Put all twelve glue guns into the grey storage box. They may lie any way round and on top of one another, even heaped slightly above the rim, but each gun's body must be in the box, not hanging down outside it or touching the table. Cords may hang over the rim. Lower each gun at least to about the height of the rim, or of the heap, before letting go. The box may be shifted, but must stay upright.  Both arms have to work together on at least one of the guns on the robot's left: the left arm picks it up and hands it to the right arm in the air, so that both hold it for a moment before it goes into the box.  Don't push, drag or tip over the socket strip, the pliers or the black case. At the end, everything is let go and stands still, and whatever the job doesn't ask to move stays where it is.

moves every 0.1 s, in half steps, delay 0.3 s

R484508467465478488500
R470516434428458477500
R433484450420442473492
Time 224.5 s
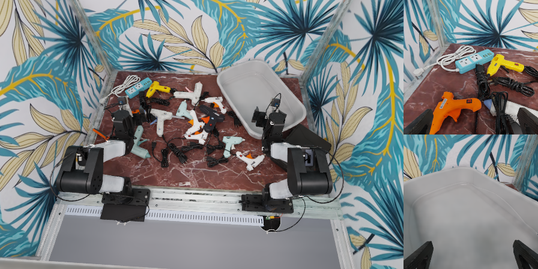C561 R580705395515528595599501484093 L419706398486531594599498516093

R400466477420434473492
R364516497416430476488
R346564500412432476492
R344586502416436474488
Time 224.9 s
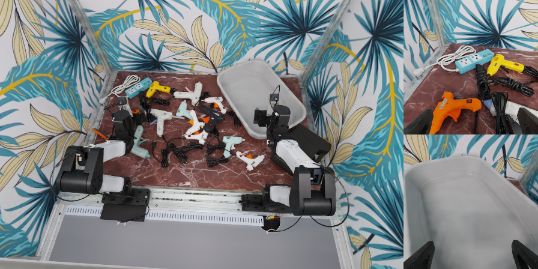C561 R575697392505546589600490500087 L419706398486531594599498516093

R352574508424438471491
R359554515434440472490
R363546519440440474494
R369556521444444478495
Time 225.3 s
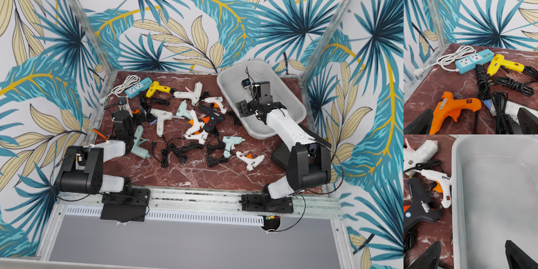C561 R550701399485576564591486538072 L419706398486531594599498516093

R373568520447446480500
R397566521459458485500
R417556520469466490500
R459538493477478491500
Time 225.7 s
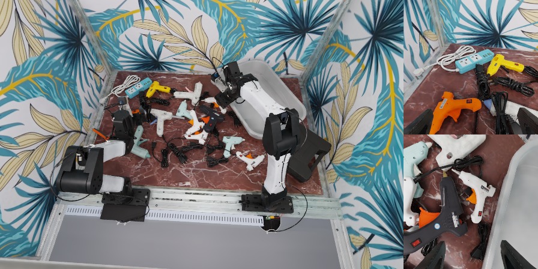C561 R526707410480590539574488566063 L419706398486531594599498516093

R485520479484486495500
R502512466484492495500
R498508474488494499500
R495506480492494501500
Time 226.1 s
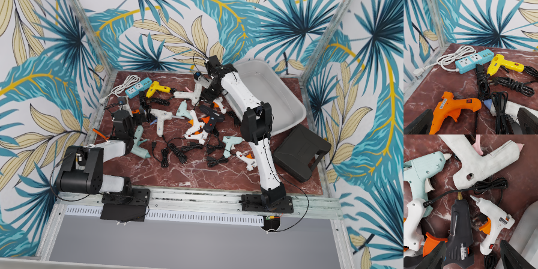C561 R513714417480594527563492577063 L419706398486531594599498516093

R493504486494494500500
R493504488494496500500
R495502492
R496504496
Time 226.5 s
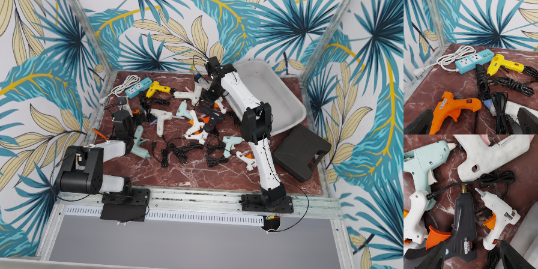C561 R513715415481595523562494578063 L419706398486531594599498516093

R498510498
R500512498
R500508500
hold
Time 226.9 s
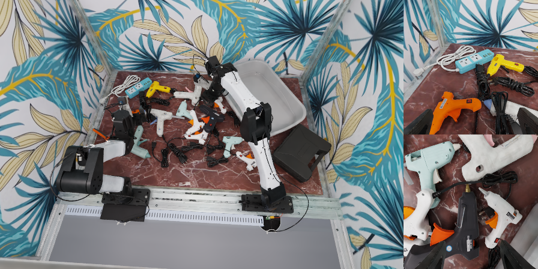C561 R513714414480596521561495579063 L419706398486531594599498516093

hold
hold
hold
R496526500496502496500
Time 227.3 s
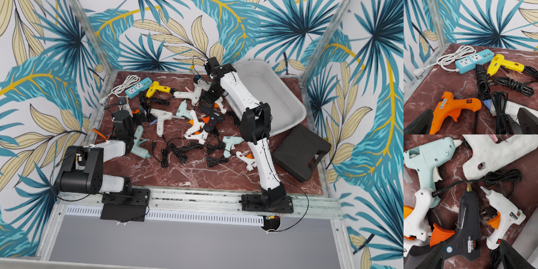C561 R513715414480596520561496579063 L419706398486531594599498516093

R494556498491504491500
R492584499487504487500
R494598496485504487500
R502586498487504489500
R508568501491504491500
R508550505497506492500
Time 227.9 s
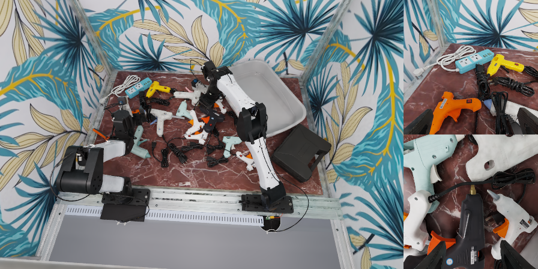C561 R510724413483597515560498580063 L419706398486531594599498516093

R509544507500506494500
R509528507502506494500
R508522503500504494500
R510520501500504494500
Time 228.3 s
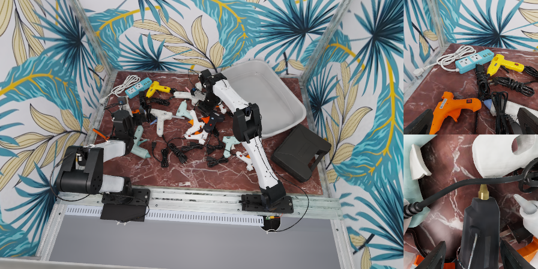C561 R510736412486599508560502580063 L419706398486531594599498516093

R510514501500504494500
R510508501500504496500
R510508501
R508508501
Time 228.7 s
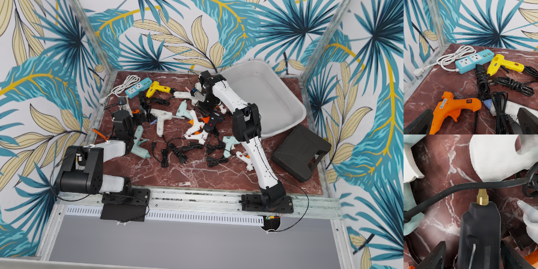C561 R510738412487599508560501580063 L419706398486531594599498516093

R506508502
R506508500
R504506500
R504506498
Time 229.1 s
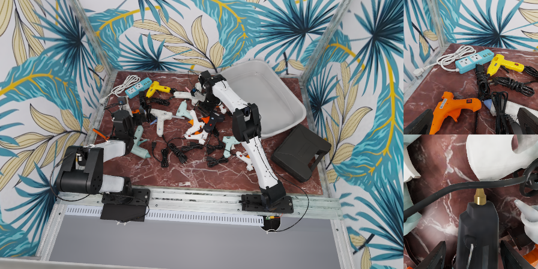C561 R510738413488599509561500580063 L419706398486531594599498516093

R504506498
R504504498
R502504498
R502502498
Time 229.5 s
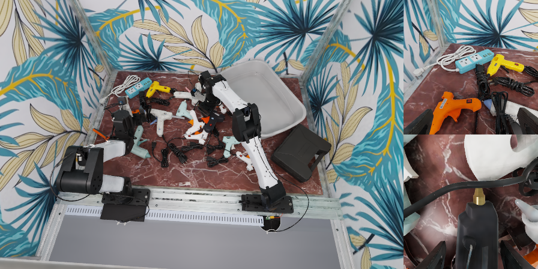C561 R511738413488599509561500579062 L419706398486531594599498516093

R502502498
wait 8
R502502498500500500460
R502502500500500500460
R498500498500500500460
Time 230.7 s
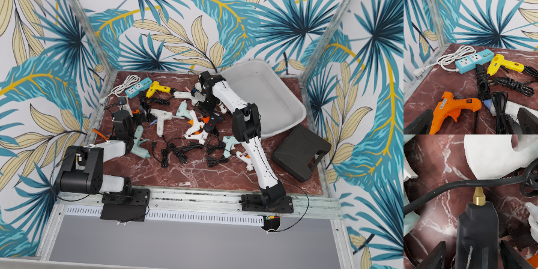C561 R511738413488599509561500579062 L419706398486531594599498516093

R500500498498500500460
R500500498500500500460
R500464500506500504490
R498428500511500507490
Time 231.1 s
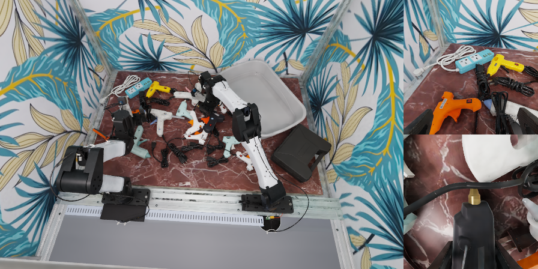C561 R511739413489599509561500579045 L419706398486531594599498516093

R498382504519506511490
R497336512527512516490
R499288518538524524490
R504252524548534529490
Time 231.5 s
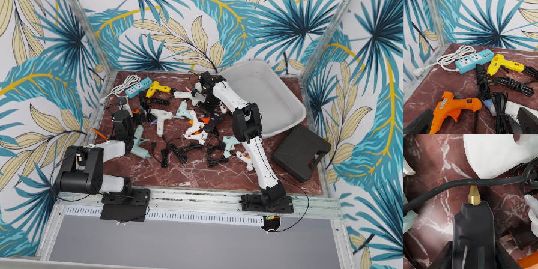C561 R511739412489599509561500579045 L419706398486531594599498516093

R513242521550548535490
R519248517551556539490
R527264514547564543490
R533272512545568547490
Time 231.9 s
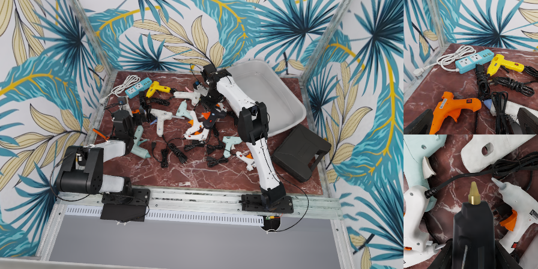C561 R513720411485597519569497572045 L419706398486531594599498516093

R545278507542576551490
R556276500540582555490
R587294488534590556490
R613314476528596554490
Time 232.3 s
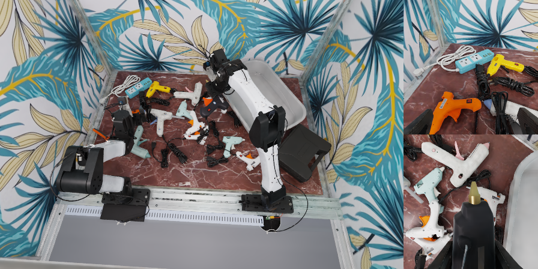C561 R518693411480590539588499548045 L419706398486531594599498516093

R640358463517600547490
R653398456507602542490
R655436450500600536490
R655456450498598532490
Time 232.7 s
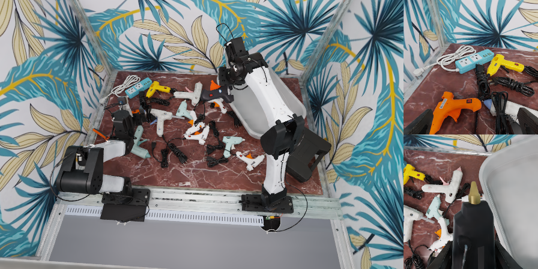C561 R528674410482583553598513513045 L419706398486531594599498516093

R653464448498596530490
R651462448502596526490
R651460448506596524490
R649462450509598521490
